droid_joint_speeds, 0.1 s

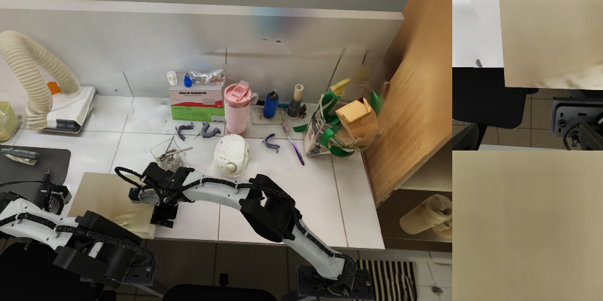R joints 68 140 114 -41 -11 -19, 180 220 20, -4 41 -91, 100 -1 -4, 94. L joints 74 59 45 -71 7 74, 63 455 116, 14 5 -99, 0 -100 -5, 94. Camera -123 -6 884, 53 3 -85, 6 -100 0

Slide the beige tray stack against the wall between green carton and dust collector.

[0.03, 0.14, 0.22, 0.07, -0.01, 0.02, 0.00, 0.00, 0.00, -0.02, 0.00, 0.00, 0.02, 0.00]
